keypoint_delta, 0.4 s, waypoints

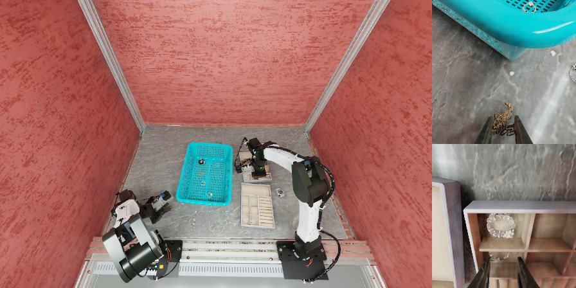R 218 849 474, -1 100 2, -8 -2 100, 32. L -231 842 296, 56 73 40, 56 3 -83, 25. Camera 880, 0 77 63, 100 0 0

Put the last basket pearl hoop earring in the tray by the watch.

R473430482493503521495497511 L500501496497501501503503491
